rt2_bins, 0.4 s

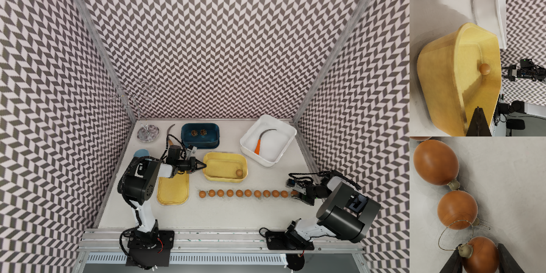R 204 -392 27, 26 33 -91, 91 -39 12, 35. L 336 74 76, 16 -93 -32, -17 -34 92, 0. Camera -111 64 882, 63 1 -78, 1 -100 0

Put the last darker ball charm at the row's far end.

0 123 123 144 129 128 128 100 131 126 135 128 129 128 255
